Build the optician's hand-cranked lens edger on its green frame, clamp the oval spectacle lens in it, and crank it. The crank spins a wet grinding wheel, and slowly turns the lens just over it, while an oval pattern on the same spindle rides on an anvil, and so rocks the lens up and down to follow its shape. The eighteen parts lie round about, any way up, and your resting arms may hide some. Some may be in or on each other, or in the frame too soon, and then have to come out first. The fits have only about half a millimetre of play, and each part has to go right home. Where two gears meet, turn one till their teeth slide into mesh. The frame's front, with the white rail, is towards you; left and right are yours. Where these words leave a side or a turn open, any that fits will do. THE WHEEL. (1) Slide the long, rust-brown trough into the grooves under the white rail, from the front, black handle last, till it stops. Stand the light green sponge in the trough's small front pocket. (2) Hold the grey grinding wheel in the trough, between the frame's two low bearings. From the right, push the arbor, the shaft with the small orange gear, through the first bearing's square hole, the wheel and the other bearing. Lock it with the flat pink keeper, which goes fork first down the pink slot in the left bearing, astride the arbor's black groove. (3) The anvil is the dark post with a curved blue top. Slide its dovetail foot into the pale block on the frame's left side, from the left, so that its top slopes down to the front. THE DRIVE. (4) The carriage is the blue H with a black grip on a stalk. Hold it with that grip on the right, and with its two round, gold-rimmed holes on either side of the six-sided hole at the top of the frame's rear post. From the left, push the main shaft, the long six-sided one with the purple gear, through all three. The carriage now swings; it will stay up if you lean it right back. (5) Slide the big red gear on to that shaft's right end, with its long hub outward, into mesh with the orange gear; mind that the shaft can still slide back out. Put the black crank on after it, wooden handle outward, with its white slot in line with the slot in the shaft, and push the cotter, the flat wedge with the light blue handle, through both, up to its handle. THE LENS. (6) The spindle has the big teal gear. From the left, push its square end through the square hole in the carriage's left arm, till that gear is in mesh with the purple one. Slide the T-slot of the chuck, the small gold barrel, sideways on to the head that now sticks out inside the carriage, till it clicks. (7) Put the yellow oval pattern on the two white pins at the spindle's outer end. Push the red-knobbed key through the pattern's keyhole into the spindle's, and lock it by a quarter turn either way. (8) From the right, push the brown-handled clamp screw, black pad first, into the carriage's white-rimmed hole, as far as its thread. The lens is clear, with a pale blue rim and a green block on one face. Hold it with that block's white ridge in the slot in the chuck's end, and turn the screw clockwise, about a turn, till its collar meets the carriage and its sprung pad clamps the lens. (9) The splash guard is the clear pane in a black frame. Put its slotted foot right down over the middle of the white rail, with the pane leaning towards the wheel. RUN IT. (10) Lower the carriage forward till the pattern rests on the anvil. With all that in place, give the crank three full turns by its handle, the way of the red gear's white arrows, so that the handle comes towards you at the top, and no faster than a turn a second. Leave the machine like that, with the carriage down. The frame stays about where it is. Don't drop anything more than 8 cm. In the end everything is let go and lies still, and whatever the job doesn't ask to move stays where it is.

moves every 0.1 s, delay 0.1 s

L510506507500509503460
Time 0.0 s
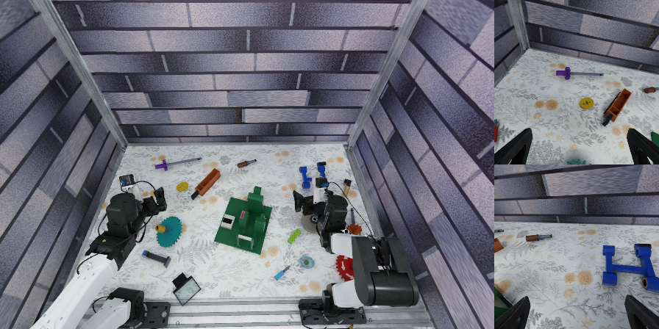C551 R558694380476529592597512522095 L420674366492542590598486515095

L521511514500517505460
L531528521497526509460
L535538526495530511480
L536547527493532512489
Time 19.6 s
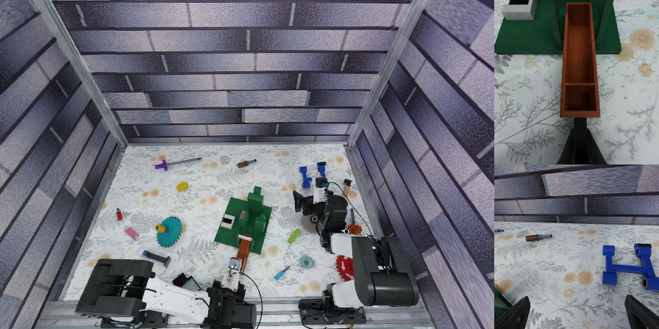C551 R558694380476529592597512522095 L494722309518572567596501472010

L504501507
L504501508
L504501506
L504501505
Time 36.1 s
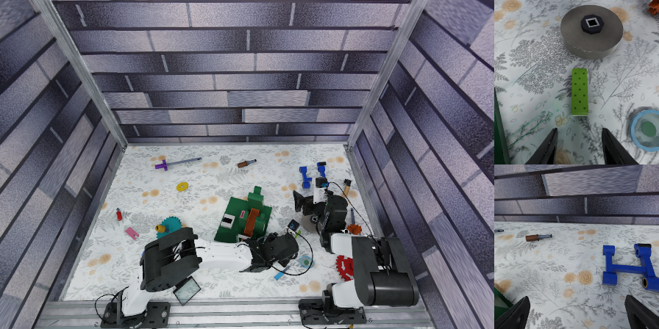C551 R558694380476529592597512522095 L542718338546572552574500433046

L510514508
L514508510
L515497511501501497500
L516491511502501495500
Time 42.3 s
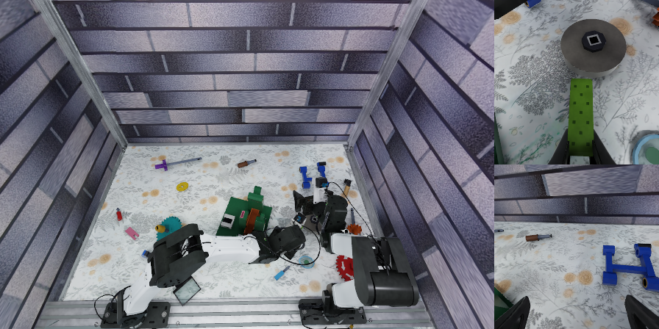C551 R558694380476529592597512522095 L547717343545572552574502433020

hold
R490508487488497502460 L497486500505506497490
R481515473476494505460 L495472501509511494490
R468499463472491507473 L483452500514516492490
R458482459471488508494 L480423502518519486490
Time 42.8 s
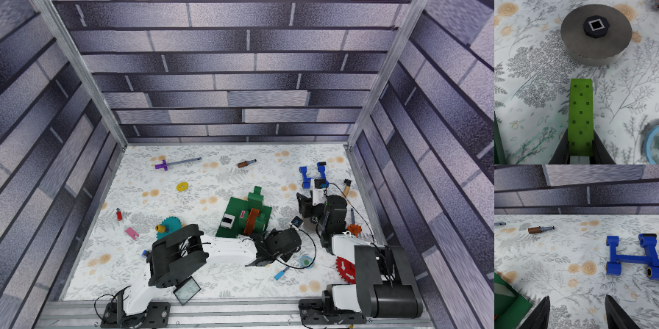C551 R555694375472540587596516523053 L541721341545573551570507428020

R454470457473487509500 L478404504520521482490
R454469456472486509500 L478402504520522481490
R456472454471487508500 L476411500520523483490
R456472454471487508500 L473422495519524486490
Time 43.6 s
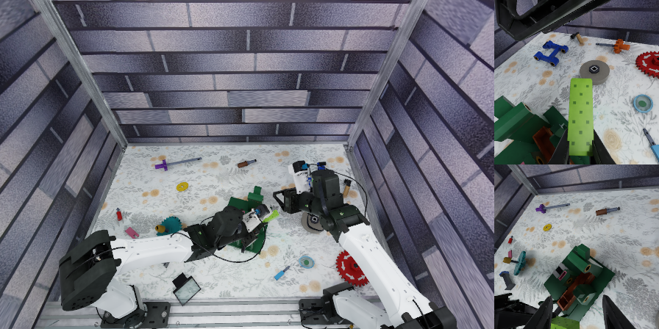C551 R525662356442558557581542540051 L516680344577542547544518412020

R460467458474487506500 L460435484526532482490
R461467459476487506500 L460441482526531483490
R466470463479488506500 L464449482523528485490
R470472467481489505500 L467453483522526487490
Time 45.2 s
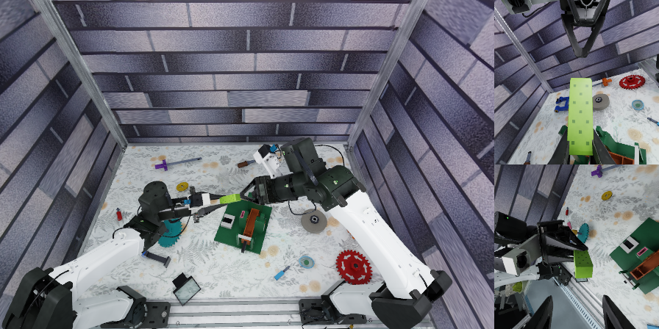C551 R502638339425563521565564541051 L489654344597506523518544412020

R499500498 L499497498
L500500500
hold
hold
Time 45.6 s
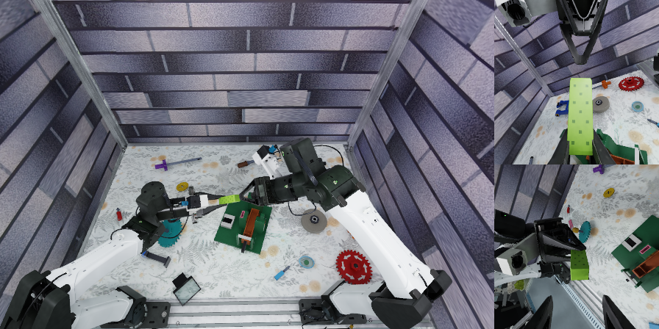C551 R502638339425563519565564541051 L489653344597505522517545412020

hold
R493501506504503504500
R486502512506505508500
R483509511506505508500
R486510511506505507500
R490504509506504505500
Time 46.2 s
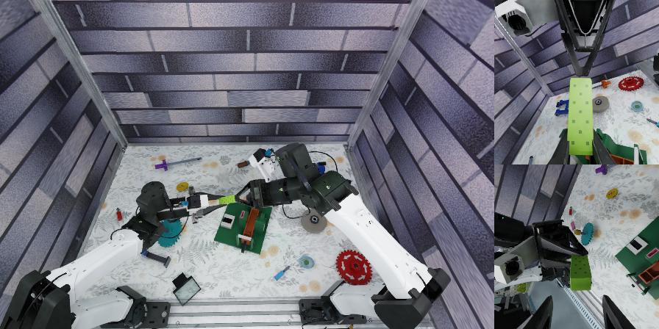C551 R497643339423560520562567540051 L489654344597506522517544412020

R492501508506504504500
R493500507505503503500
R494503506504503501500
R496504506503503500500
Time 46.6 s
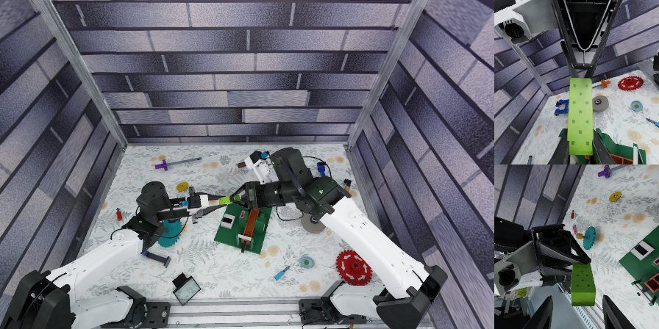C551 R495644340421558522561568540051 L489654344597506522517544412020

R496506505503502500500
R496509505
R495511505501501499500
R497509505
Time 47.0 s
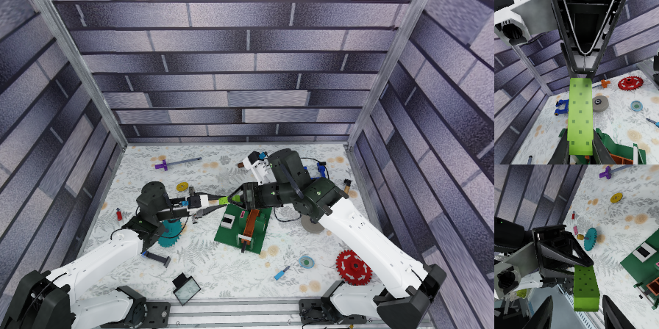C551 R493644340421557522561568541051 L489654344597506522517544412020

R498507505
R499505505
R499505505
R499505505
R499505505
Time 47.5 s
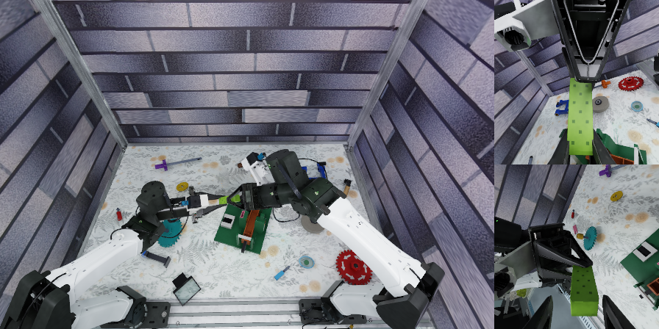C551 R493645340421557522561568541051 L489654344597506522517544412020

R500505504
R500503503
R500501502
hold
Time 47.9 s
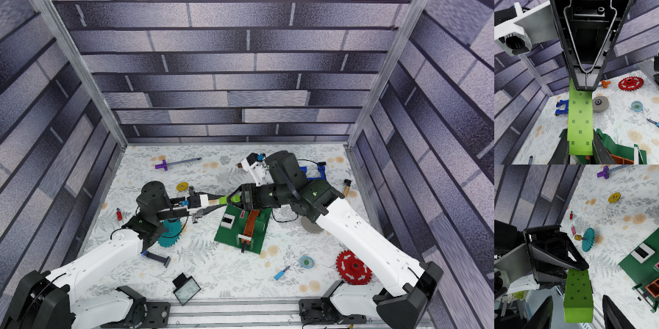C551 R493646341422558523562567541051 L489654344597506522517544412020

hold
R500500499500500500460
R500501499500500500460
R500501499500500500468
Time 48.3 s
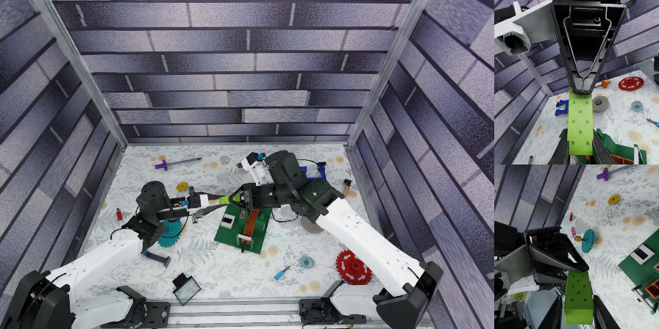C551 R493646342422558524562567541024 L489653344597506522517545412020

R500500499500500500478
R500500499500500500478
R500500499500500500478
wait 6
L500500501500500499514
L500500501500500499512
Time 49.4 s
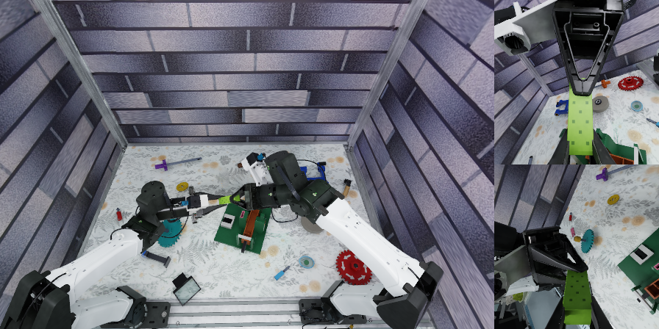C551 R493646342422558524562567541024 L489654344597506522517545412020

L500500501500500499510
R501498501 L500502500
R501498501 L500504500
R501498501 L500504500
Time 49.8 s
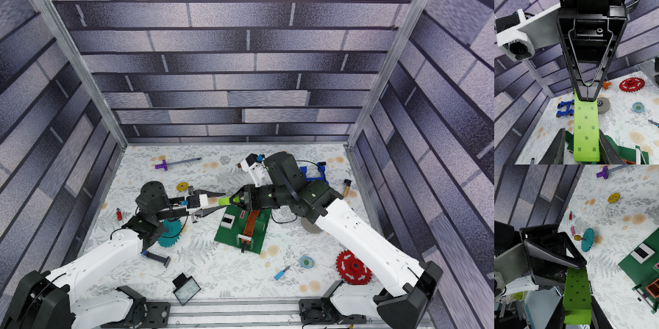C551 R492647341422558524562567541024 L489653344597505522518545413031

R501498501 L491505495498502501500
R501497501 L483506491498503502500
R501498501 L481506490498503502500
R501498500 L481507490498503502500
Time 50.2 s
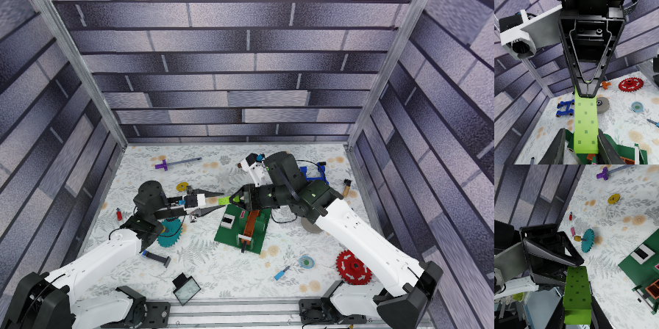C551 R492647341422557524562567541024 L486652343598504522517545412031

L483508491498502502500
L484510492497502502500
L486510492498502502500
R501498499 L491510491498502502500
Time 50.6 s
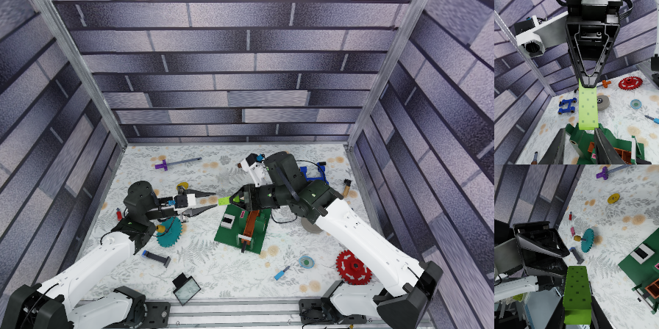C551 R493647341422558524562567540024 L481651343597504522518545413031

R500497500 L492510492498502502500
R500497500 L491510494498501502500
R499497500 L489509495498500502500
R499497500 L490509495
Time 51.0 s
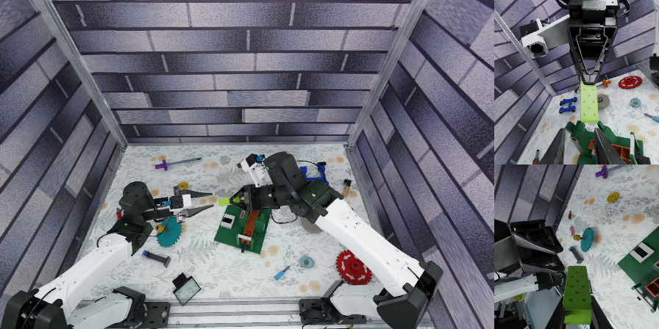C551 R493647341422558524563567540024 L479651343597504523519546413031

R499497500 L494510494
R500497500 L496510494
L498511494498501502500
L498511495
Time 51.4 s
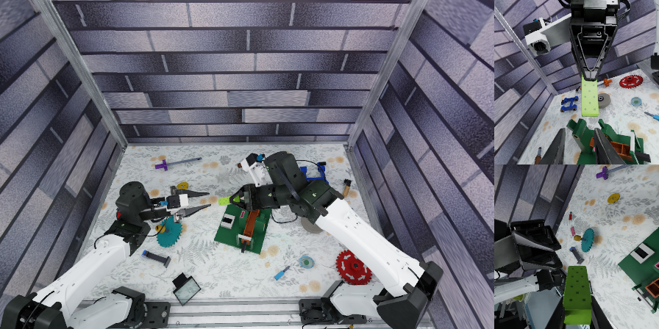C551 R492646341422558524562567541024 L478651343597504523519546413031

L498510495
L498510495
L498509496
L499505497
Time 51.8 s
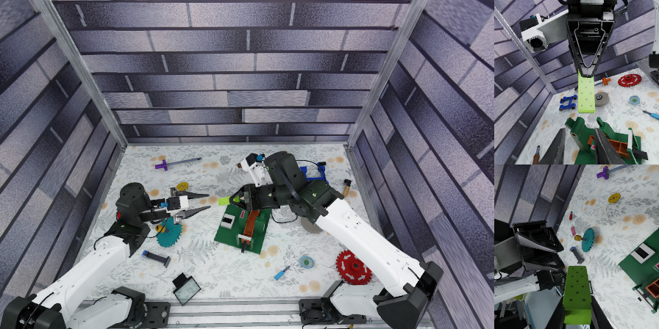C551 R492646341422558524562567541024 L477652342597505523518545413031

L500503499
hold
hold
hold
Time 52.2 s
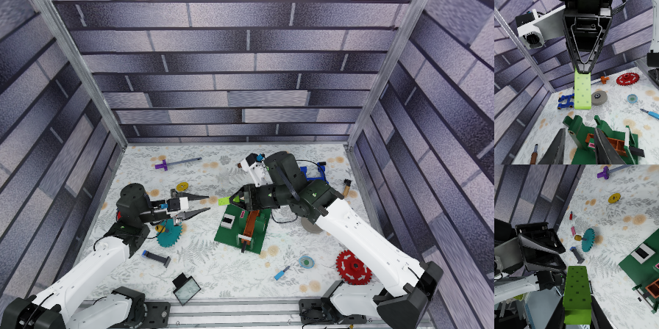C551 R492646341422558524562567541024 L477653342597506523518545412031

R511514504494509491490
R522528507489518481490
R531538511484527472490
R536548513480532465490
R535554511478534463490
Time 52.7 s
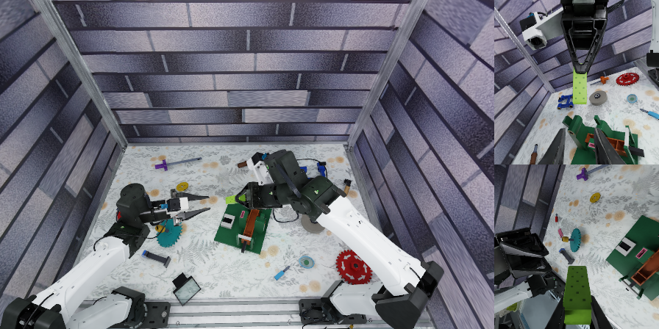C551 R498650344438572531578558523024 L477653342597506523518545412031

R537555509478534462490
R529551507480533465490
R521545508482532468490
R514552504483525472490
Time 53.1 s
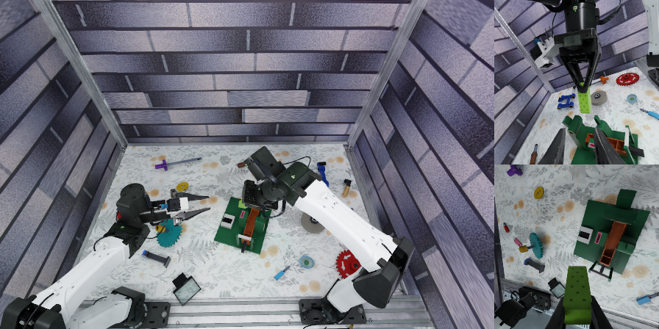C551 R503662349471591528594533490024 L477653342597506523518545412031

R512561500483520475490
R508569491484514480490
R501572486485509484490
R498570481486506486490
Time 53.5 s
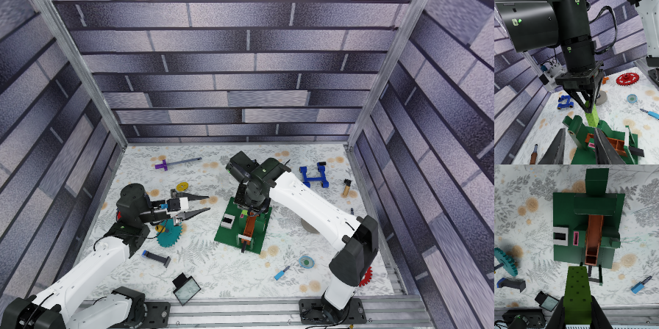C551 R503679349490598516595514473024 L477653342597506523518545412031

R495564483488504488490
R496554487491503490490
R499547489493502491490
R504540490495502492490
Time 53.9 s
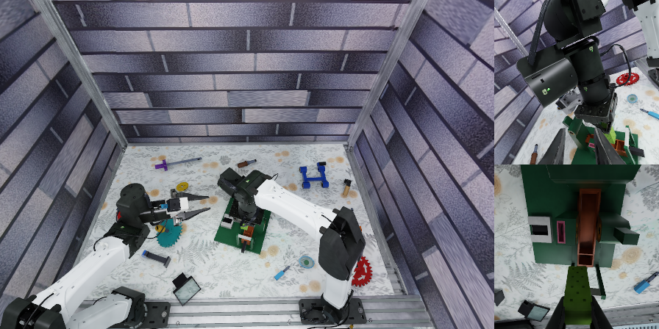C551 R500693346497600508596506471024 L477653342597506523518545413031

R508536489495502491490
R509529489495502492490
R508523491496502492490
R508519491496501493490
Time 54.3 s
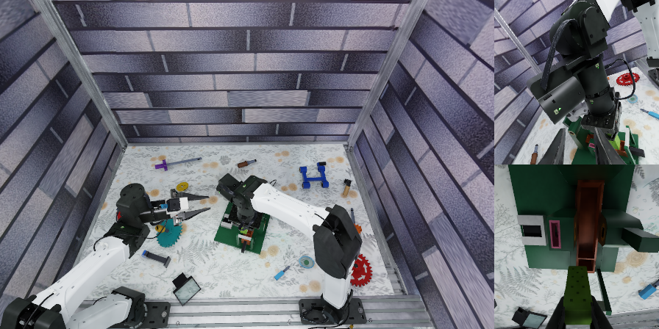C551 R500698345497600507595505470024 L477653342597506523518545413031

R509518491496501492490
R510518490495501492490
R510518490495501492490
R510516491496501492490
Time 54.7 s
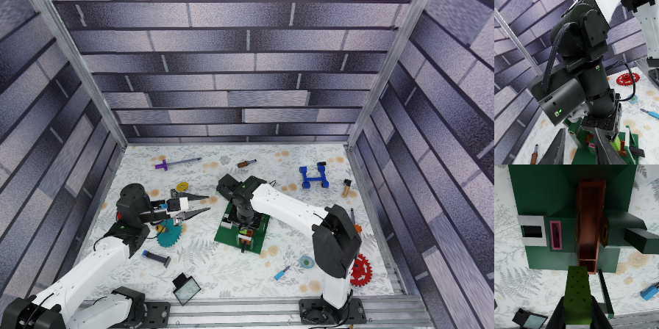C551 R500700345499600506595503470024 L477653342597506523518545413031

R508510493498501494490
R506503497499501496490
R505500499
R504499500
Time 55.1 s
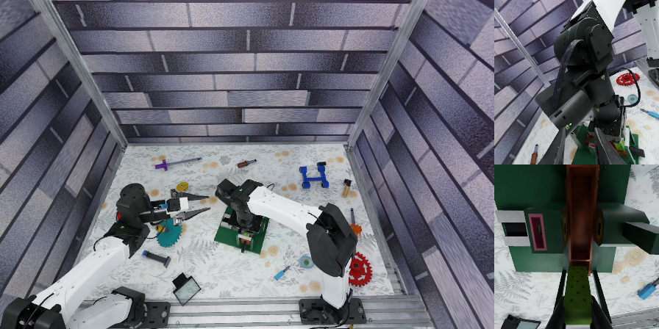C551 R502703343503600503595498469024 L477653342597506523518545413031

R502499501
hold
hold
hold
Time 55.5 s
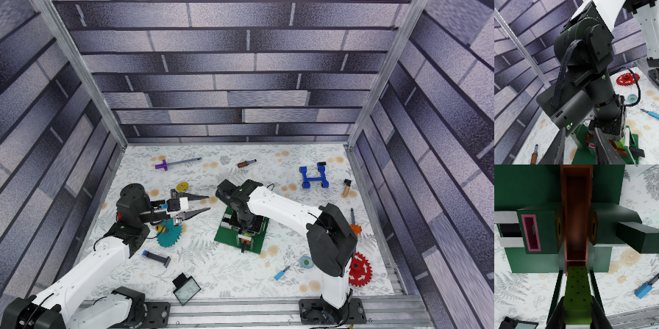C551 R502703343504600503595497469024 L477653342597506523518545413031

R499499502
R499499502
R499499502
R498499501
R498499501
R498499501
R499499501
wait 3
R499500502502500501490
R499501504503500501490
R500501504504500501490
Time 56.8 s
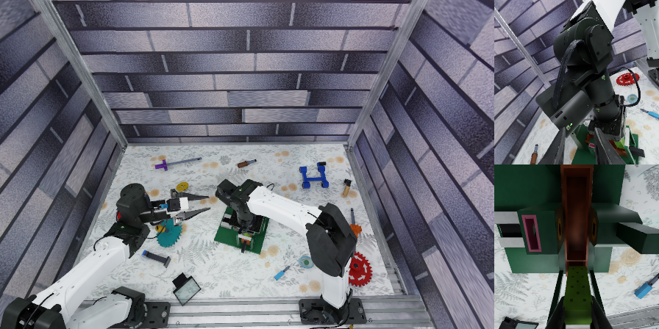C551 R502703343504600503595497469024 L477653342597506523518545413031

R501502503503500501490
R502502501
R503502499
R503501498
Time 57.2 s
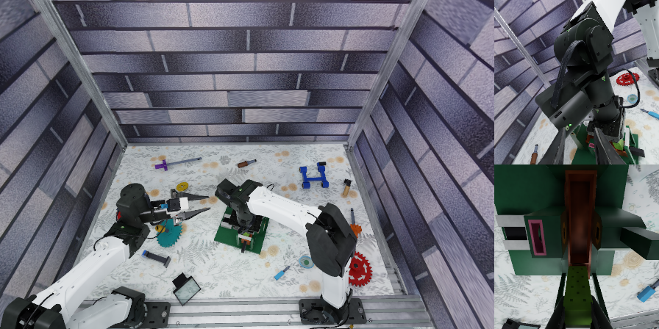C551 R502703344504600505595498469024 L477653342597506523518545413031

R503501498
R503499499
R501497500
R500496500
